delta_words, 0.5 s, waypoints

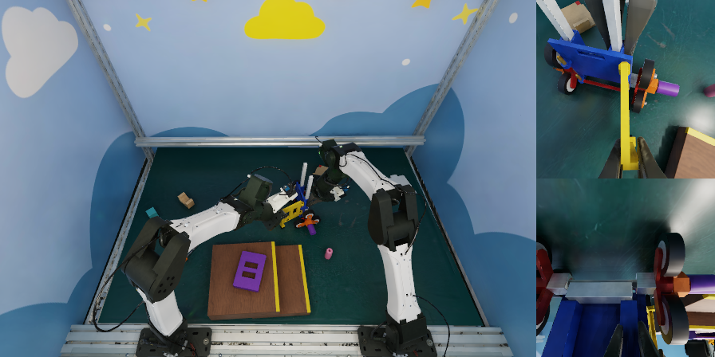R 130 801 541, -49 86 -12, 24 0 -97, 15. L 40 781 479, 60 72 35, 50 1 -87, 12. Camera 892, -1 78 63, 100 1 0

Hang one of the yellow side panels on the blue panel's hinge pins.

R right 0 tipaway 0 close 15 L down 6 tipaway 0 close 12
